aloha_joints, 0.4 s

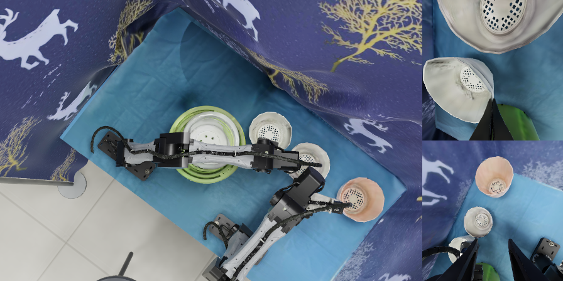R joints -5 66 73 -74 18 58, 233 -305 238, 34 -34 -87, -89 -42 -18, 50. L joints -57 125 109 -67 -12 13, 276 -131 89, 24 1 -97, -91 -36 -23, 1. Camera 72 -69 1690, 8 6 -99, 59 -80 0
[-0.997, 2.189, 1.904, -1.167, -0.210, 0.218, 0.02, -0.090, 1.149, 1.277, -1.296, 0.318, 1.013, 0.53]

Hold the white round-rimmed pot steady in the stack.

[-0.998, 2.215, 1.897, -1.148, -0.216, 0.209, 0.24, -0.090, 1.149, 1.277, -1.296, 0.318, 1.013, 0.53]
